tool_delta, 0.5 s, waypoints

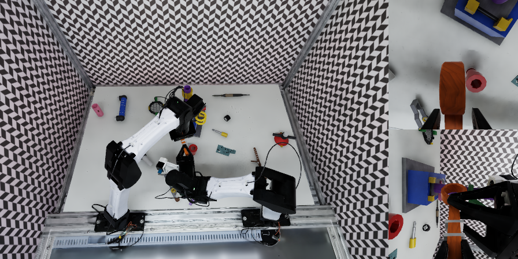R -22 774 347, -6 17 98, -9 -98 17, 14. L -37 779 405, -3 99 13, 95 -1 30, 35. Camera 943, 2 87 49, 100 -2 0

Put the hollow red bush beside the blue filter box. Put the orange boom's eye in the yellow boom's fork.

R500500500500500500486 L500499500501500500465
